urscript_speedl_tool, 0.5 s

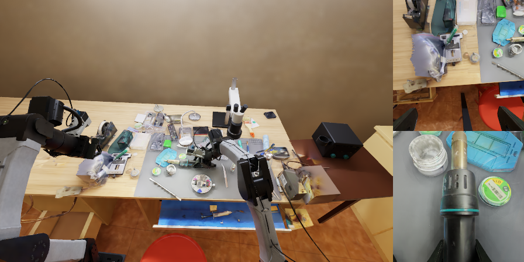R 17 780 532, -67 75 3, 4 -1 100, 31. L -369 494 383, 4 89 45, 100 0 -9, 92. Camera 798, 2 71 71, 100 -3 0

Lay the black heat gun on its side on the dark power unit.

speedl(in_tool([-0.010, -0.017, -0.063, -0.23, -0.02, -0.02]), a=5) # right
rq_move(198) # right
speedl(in_tool([0.000, 0.000, 0.000, 0.00, 0.00, 0.00]), a=5) # left
rq_move(0) # left
